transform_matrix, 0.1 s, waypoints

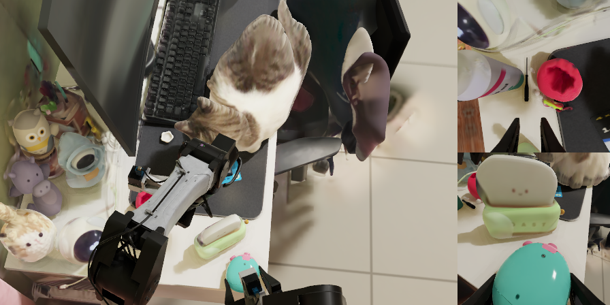R 168 -38 17, 92 23 -33, 25 -97 1, 74. L 307 113 97, 6 49 -87, 91 -39 -15, 24. Camera -115 27 1219, 43 -5 -90, -11 -99 0
right matrix: 0.313 0.252 0.916 0.168 0.093 -0.968 0.234 -0.038 0.945 0.012 -0.326 0.017; gripper: 0.074
left matrix: 0.414 0.908 0.061 0.307 0.782 -0.389 0.488 0.113 0.467 -0.154 -0.871 0.097; gripper: 0.024

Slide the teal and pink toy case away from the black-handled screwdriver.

right matrix: 0.305 0.250 0.919 0.169 0.093 -0.968 0.232 -0.039 0.948 0.014 -0.319 0.018; gripper: 0.070
left matrix: 0.408 0.911 0.048 0.302 0.764 -0.370 0.529 0.121 0.500 -0.179 -0.847 0.074; gripper: 0.020
